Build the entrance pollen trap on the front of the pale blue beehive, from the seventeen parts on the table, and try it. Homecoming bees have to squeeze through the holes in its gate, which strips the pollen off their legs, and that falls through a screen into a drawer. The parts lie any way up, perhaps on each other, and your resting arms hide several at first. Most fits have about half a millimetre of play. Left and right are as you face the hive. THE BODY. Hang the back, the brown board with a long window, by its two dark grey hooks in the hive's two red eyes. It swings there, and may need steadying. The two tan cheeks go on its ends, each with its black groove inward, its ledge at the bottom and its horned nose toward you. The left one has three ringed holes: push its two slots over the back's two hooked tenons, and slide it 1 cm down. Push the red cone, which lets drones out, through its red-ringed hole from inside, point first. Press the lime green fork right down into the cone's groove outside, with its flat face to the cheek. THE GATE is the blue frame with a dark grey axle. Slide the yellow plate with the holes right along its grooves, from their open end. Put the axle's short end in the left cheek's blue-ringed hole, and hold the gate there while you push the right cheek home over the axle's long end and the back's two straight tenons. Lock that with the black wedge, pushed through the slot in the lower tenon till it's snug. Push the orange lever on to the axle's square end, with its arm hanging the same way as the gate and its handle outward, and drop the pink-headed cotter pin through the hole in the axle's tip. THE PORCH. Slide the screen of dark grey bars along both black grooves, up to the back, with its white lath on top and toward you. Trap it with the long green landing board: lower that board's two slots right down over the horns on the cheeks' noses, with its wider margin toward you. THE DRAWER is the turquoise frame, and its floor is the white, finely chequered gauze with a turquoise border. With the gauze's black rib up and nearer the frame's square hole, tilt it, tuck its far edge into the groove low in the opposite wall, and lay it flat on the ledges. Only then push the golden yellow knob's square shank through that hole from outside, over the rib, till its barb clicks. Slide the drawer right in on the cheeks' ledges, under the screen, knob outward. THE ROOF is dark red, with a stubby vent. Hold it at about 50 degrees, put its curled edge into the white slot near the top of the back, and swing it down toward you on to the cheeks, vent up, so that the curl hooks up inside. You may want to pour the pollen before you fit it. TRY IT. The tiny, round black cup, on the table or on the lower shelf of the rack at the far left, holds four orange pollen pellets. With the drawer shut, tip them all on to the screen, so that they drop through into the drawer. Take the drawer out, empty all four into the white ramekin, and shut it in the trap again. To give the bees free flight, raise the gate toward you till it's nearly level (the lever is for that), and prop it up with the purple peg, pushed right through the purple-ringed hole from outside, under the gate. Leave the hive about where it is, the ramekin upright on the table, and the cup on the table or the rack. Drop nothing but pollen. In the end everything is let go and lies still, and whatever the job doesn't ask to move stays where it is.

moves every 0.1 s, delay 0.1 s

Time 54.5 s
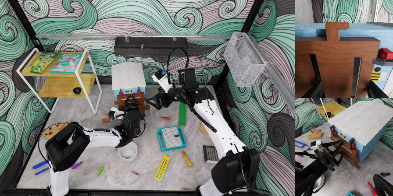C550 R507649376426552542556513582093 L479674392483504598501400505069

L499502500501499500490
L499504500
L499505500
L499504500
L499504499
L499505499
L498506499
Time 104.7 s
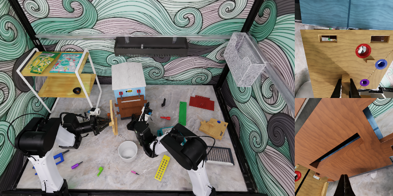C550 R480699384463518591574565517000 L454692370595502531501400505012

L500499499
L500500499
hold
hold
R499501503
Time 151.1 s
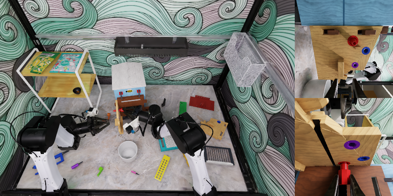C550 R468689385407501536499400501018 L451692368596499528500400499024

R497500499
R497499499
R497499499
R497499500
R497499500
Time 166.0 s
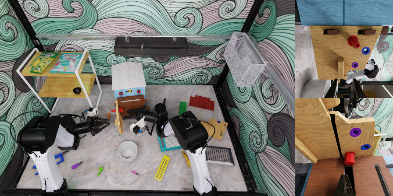C550 R474691385404501529501400507000 L451692368596499528500400499024

R500494500
hold
R499502499
R499502499
R499503499
R500502499
R500502499
R500502499
R499502499
R499502499
R500502500
R502502499497499500500 L500501502503499502516
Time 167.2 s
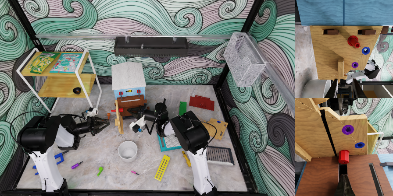C550 R474690386405501530501400506000 L451692368596499528500400499024

R504501499494499500500 L499502503506498504516
R506501497489499500500 L499505505512497507509
R509500496486499500500 L499506506517496510500
R513497496483499500500 L499506506521495513500
R514496495482499500500 L499507505522495515500
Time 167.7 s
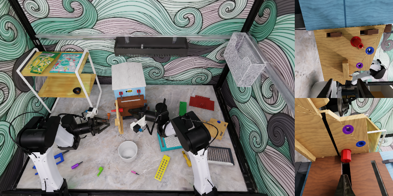C550 R476690385405504530501401516000 L451695369595503531507401487040

R515498493479499500500 L500510503523497517500
R515501491477499500500 L500513501522498518500
R515503489475499500500 L500516498521499519500
R517503488473500500500 L500516496521500520500
R518503486471500500500 L500515493521502521500
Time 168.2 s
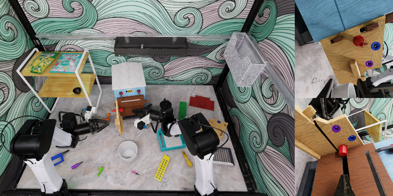C550 R482689382405511529502408539000 L449699370592513537527411463040

R519503485470500501500 L501515491521504521500
R519504483469500501500 L501516490520505522500
R519507481467500501500 L501517491519506522500
R519507479467500502500 L501517491518507523500
R519507477467501502500 L501515492517508523500
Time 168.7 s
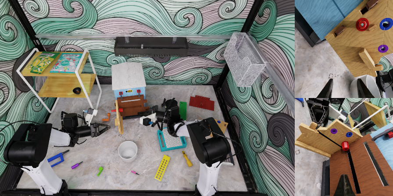C550 R491688376406519528505428569000 L449706367588529537547433442040

R518507475466501502500 L501514491517510523500
R518507474466501502500 L500513489516511523500
R517506474466501503500 L499513486515513523500
R518507473466501503500 L498512484514514523500
R518506474466503503500 L498510482513516522500
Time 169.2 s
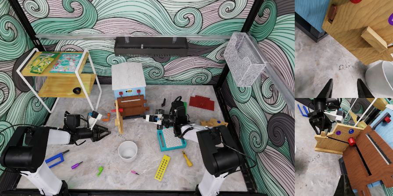C550 R498688369406525525511452587000 L449710363583545534553456427040

R519502475467504503500 L498510480512517522500
R522493481468508503500 L497509477511518521500
R526486486470510503500 L496508475510520520500
R529481489471513502500 L495506473509521519500
R530481489471515502500 L495505472509522518500
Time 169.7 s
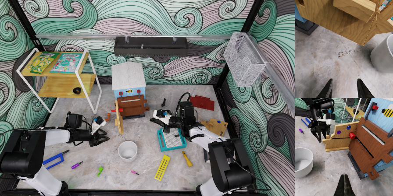C550 R507682364409529529524480595000 L447714357576560525545480413040

R529479488471516502500 L495503469508523517500
R529479488472517502500 L495502468507524517500
R525485488474515502500 L494501467506525515500
R521491488477513502500 L494500466505525515500
R512499491482508501500 L493499464503526513500
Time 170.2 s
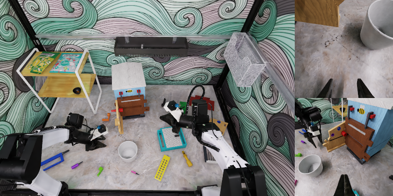C550 R518672360415536539544506590000 L444716346567574511519498402040

R506503494487504501500 L492497462502526513500
R502502498492502500500 L491495462502527511500
R501501500495501500500 L491494460501528511500
R501499501497500500500 L491492459500528509500
R501497502 L491491458499529509500
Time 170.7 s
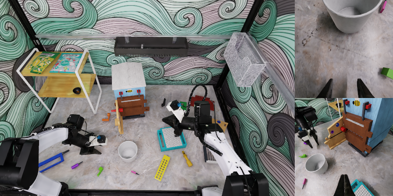C550 R519673358416539538546513588000 L441715337558581498491504400040

R500498502 L490489457498528507500
L490489458497527506500
R499503500 L492490464496521505500
R499503500 L493491467495519504500
L495492470495517503500
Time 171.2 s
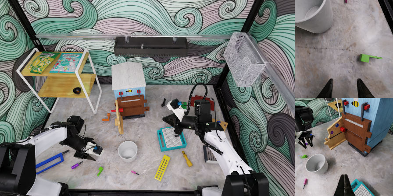C550 R519673359416540538546514587000 L438713328549586486464506407040

L495492472495515502500
R499498500 L497492475494511502500
R499498500 L499495479494508501500
L502498481494506501500
L503500482495504500500
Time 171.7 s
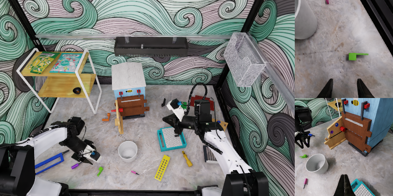C550 R519673359416540538546515587000 L437713324545587480452505412040

L503502482494503500500
L503504482494502500500
L502502484494501500500
L502501485494501500500
L501499486494500500500
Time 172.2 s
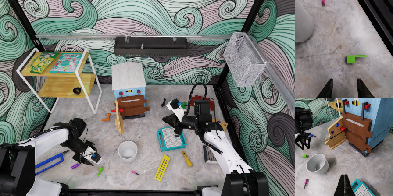C550 R519672359416539537546515588000 L437714323545587480450506413040

L501499485494500500500
L501499484493500501500
L501499484493500500500
L500498486494500500500
L500498489495499500500
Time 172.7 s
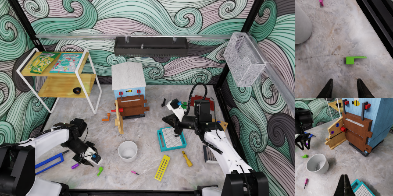C550 R519672359416539537546515588000 L438714322544587478450503414040

L500498492496499500500
L501498496
L501499498
hold
hold
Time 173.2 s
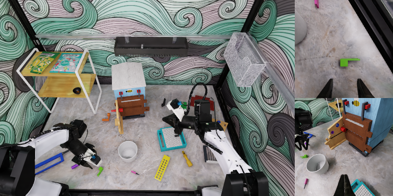C550 R519672359416539537546515588000 L437714319544586475450500413040

hold
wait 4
L503505500
L506511499
L508516498
L508518499
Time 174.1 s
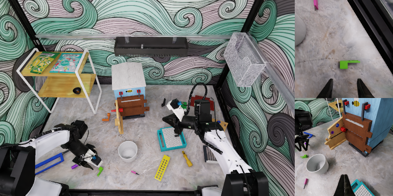C550 R519672359416539537546514588000 L439716318544586474449500414040

L506515501
L504510504
L503506505
L503507504
L504509501
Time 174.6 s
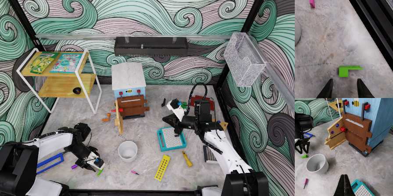C550 R519672359416539537546514588000 L441719318544586475450500413040

L504511500
L504512500
L504510502
L503509502
L503508502
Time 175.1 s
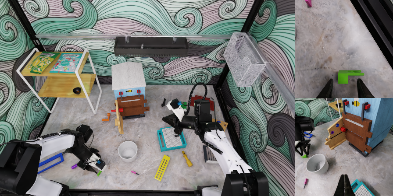C550 R519672359416539537546514588000 L442722317544586474450500414040

L502507502
L502505502
L501504502
L501503502
L500503502
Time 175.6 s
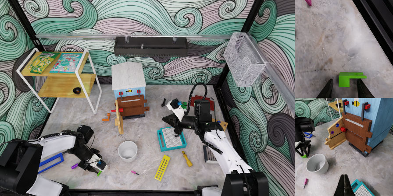C550 R519672359416539537546514588000 L442723317544586475450500413040

L500503501
L500503501
hold
hold
hold
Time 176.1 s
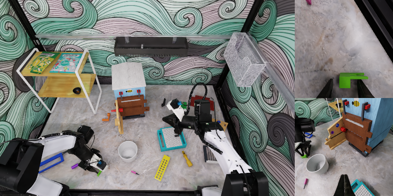C550 R519672359416539537546514588000 L442724317544586475450501413040

hold
hold
L500500500500500500460
L500500500500500500460
L500500500500500500481
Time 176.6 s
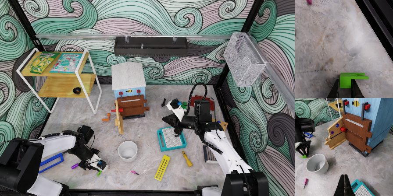C550 R519672359416539537546514588000 L442724317544586475450501413015

L500500500500500500486
L500500500500500500486
L500500500500500500486
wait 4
L500495500
L500490500
L500480500
L500470501
L500469503
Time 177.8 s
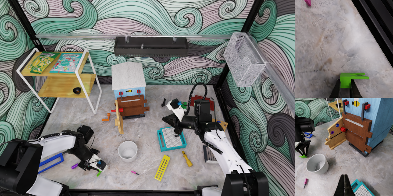C550 R519672359416539537546514588000 L442720317544586475450500413015

L500473500
L499483497
L499489497
L500492499
L500493501
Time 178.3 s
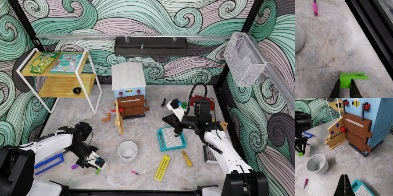C550 R519672359416539537546514588000 L442715316544586474450499413015

L501493503
L501494503
L501496502
hold
hold
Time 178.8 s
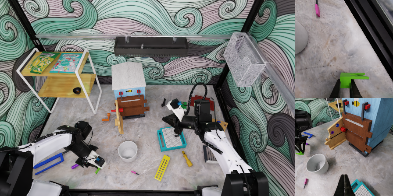C550 R519672359416539537546514588000 L442714317544586475450500413015

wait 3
L500502507504499500490
L500503514508498499490
L500505526515496498490
L500507536521494498490
L499507542524492498490
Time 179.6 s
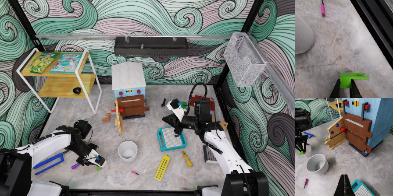C550 R519672359416539537546514588000 L443713322547587485452511413015

L498506546526491499490
L496502549527491499490
L494499552528490499490
L493494553529489499490
L493490553529489499490
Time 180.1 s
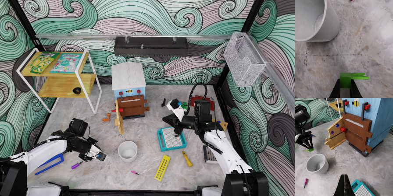C550 R519672359416539537546514588000 L444713335551585513461537416015

L492484553530489499490
L491480553531488498490
L491477553531488499490
L493475553532489499490
L496471554533489500490
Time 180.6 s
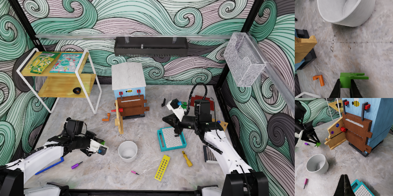C550 R519672359416539537546514588000 L443709349552575542470562427015

L498469553534489500490
L501464551534489499490
L503460549535489497490
L502455545535488495490
L501451542535487494490
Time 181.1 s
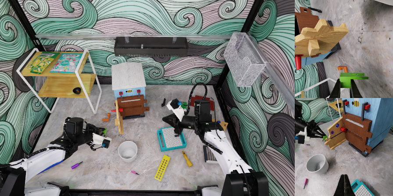C550 R519672359416539537546514588000 L444702363548557566475582448015

L501445537535487492490
L500441533536487491490
L499438527535486489490
L498436522535486487490
L500440523532487486490
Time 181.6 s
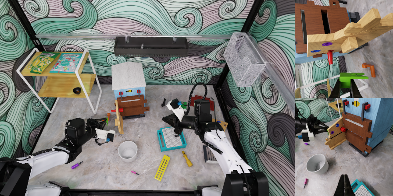C550 R519672359416539537546514588000 L448689371545531584484595473015

L501445526530488486490
L502456526525490488490
L502460524522491489490
L502458522520492489490
L501459519519493490490
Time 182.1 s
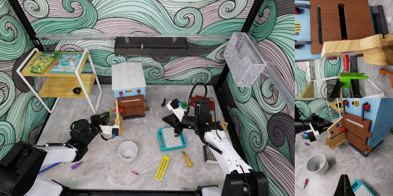C550 R519672359416539537546514588000 L451686378542516590491599487015

L501463514516494491490
L501468511514494492490
L503470509513494492490
L501470510513494492490
L499470510513494493490
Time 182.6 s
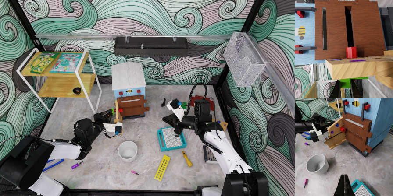C550 R519672359416539537546514588000 L455686380543512590493599490015

L498470510513493493490
L497469510512493493490
L494469511512492493490
L492469511512492493490
L492469510512493493490
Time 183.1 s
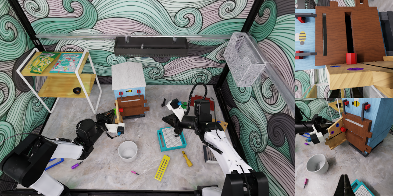C550 R519672359416539537546514588000 L457686380543511589493599491015

L492469510512493493490
L492469510512493493490
L492469510512493493490
L492469510512493493490
L492469510512493493490
L492469510512493493490
L492469510512493493490
L492469510512493494490
L492469510512493494490
L500500500500500500490
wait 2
L499498501
L498496501
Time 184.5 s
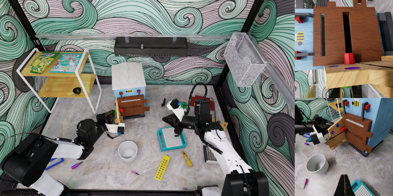C550 R519672359416539537546514588000 L457687380544513589493599489015

L498494501503499499490
L499493501503499499490
L499493501503499499490
L498493500503499499490
L498492499503499499490
L497490497503499498490
L496487495504498498490
L495483496506497497490
L494481497508495496490
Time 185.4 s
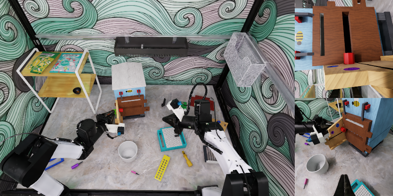C550 R519672359416539537546514588000 L457685380543512590494599490015

L493481498509494495490
L493480499510494494490
L493480501509494494490
L492481502509494494490
L492483505507494495490
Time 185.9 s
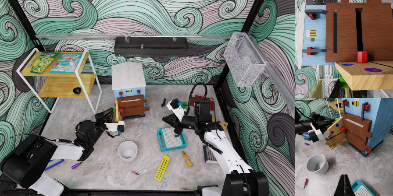C550 R519672359416539537546514588000 L456681380540504592497600497015

L492483507507495495490
L492482508506495495490
L492482510506495495490
L492481511506495496490
L492480511507495496490
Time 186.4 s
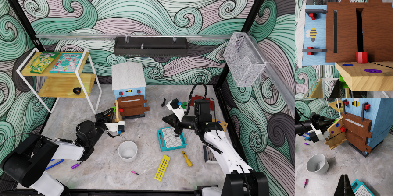C550 R519672359416539537546514588000 L457681380540503592498600497015

L492480511507495496490
L492481511507495496490
L492480511507495496490
L492480511507495496490
L492480511507495496490
L492480511506495496490
L492480511506495496490
L492480511507495496490
L492480511507495496490
L492480511507495496490
L492480511506495496490
L492480511507495496490
L500500500500500500490
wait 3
L498500499
L498500498501499499490
L496500495
L494500493503498498490
L494501491503498498490
L494501491503498498490
L495499494
L496498495
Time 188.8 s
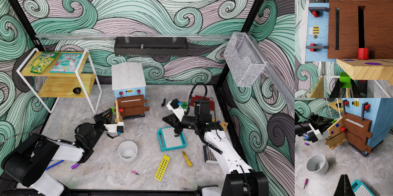C550 R519672359416539537546514588000 L455681378538500593499600501015

L497494496
L497490496
L497488499
L497490502
L498495506
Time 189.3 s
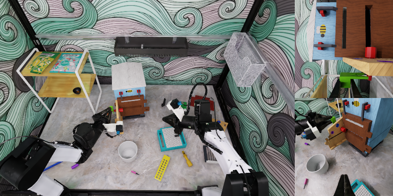C550 R519672359416539537546514588000 L455677378537498593500600502015

L497498509
L498499509
L500501508
L501505508
L501508507497501501490
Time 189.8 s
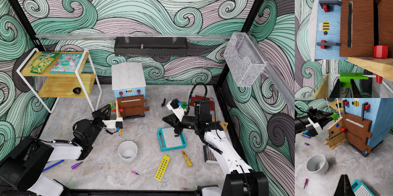C550 R519672359416539537546514588000 L454675381536497593500600503015

L500508506497501501490
L501506505
L501506504
L501506502
L500505501
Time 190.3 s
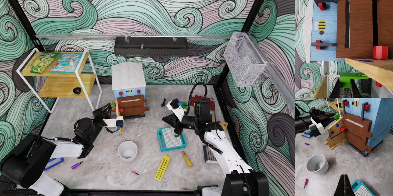C550 R519672359416539537546514588000 L454676383536498593500600502015

L500504501
L500504501
L500504501
L501503501
L501502500
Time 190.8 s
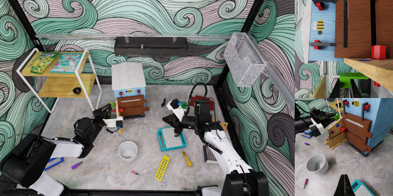C550 R519672359416539537546514588000 L454677383537499593499600501015

hold
hold
hold
hold
R494502508501500501500
R488504516502500502500
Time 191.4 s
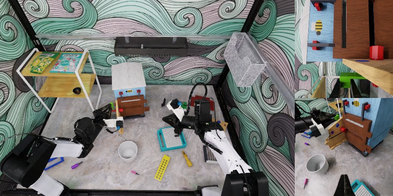C550 R519672359416539538546514588000 L454677383537500593499600500015

R480506526503500504500
R473507531504500505500
R473504531505500505500
R471501532507501506500
R469498532508501508500
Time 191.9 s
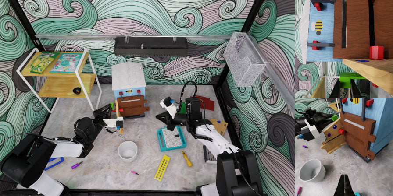C550 R510679368413536534542517589000 L454677383537500593499600500015

R470495530509501508500
R467496529509501509500
R465496528509501510500
R468494524509501509500
R468495524509502510500
